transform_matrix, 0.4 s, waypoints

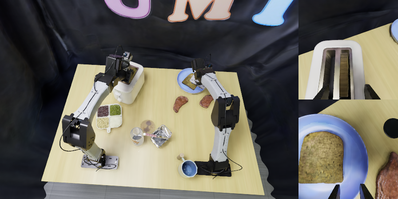R 509 -264 98, 38 -31 -87, -56 -83 4, 28. L 458 181 249, 70 -28 -65, -37 -93 -1, 50. Camera -100 44 1002, 46 1 -89, 6 -100 1
right matrix: 0.732 -0.563 0.385 0.509 -0.474 -0.826 -0.306 -0.264 0.490 0.042 -0.871 0.098; gripper: 0.028
left matrix: 0.605 -0.372 0.704 0.458 -0.247 -0.928 -0.278 0.181 0.757 -0.006 -0.653 0.249; gripper: 0.050

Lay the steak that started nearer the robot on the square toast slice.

right matrix: 0.725 -0.562 0.398 0.512 -0.474 -0.826 -0.304 -0.264 0.499 0.031 -0.866 0.103; gripper: 0.018
left matrix: 0.606 -0.372 0.703 0.458 -0.246 -0.928 -0.279 0.181 0.756 -0.004 -0.654 0.249
